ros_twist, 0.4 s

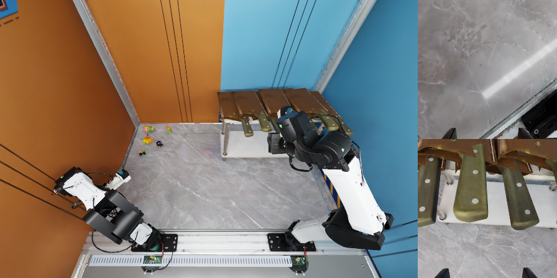R 264 -192 410, 76 -1 -65, 3 -100 6, 59. L 145 444 144, 16 -33 -93, -57 -80 18, 50. Camera -136 53 891, 64 1 -77, 0 -100 -1

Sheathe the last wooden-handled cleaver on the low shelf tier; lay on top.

finished: true
